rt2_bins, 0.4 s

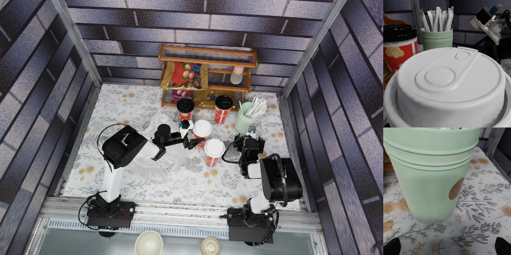R 371 -318 82, 89 -21 -40, -18 -98 12, 95. L 352 -62 129, 35 -94 -4, -94 -35 2, 78. Camera -161 -34 1002, 53 1 -85, 6 -100 2

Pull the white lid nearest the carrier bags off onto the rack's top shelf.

0 124 140 146 130 119 156 0 129 129 168 128 128 121 52
